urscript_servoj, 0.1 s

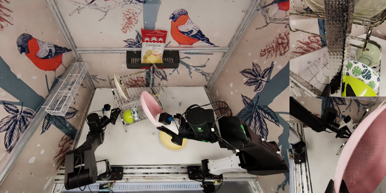R joints 78 74 107 -65 12 -8, 107 0 437, 37 77 -52, 93 -31 21, 6. L joints 12 73 23 42 51 5, 346 245 201, 77 -63 -10, -63 -78 2, 21. Camera -111 62 898, 64 0 -77, -1 -100 -1
servoj([1.3629, 1.2931, 1.8708, -1.1340, 0.2130, -0.1449]) # right
rq_move(238) # right
servoj([0.2064, 1.2744, 0.4038, 0.7284, 0.8931, 0.0944]) # left
rq_move(196) # left

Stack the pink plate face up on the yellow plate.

servoj([1.4686, 1.2979, 1.7995, -1.2949, 0.4156, -0.0275]) # right
rq_move(255) # right
servoj([0.2081, 1.2760, 0.4008, 0.7588, 0.8978, 0.0919]) # left
rq_move(255) # left
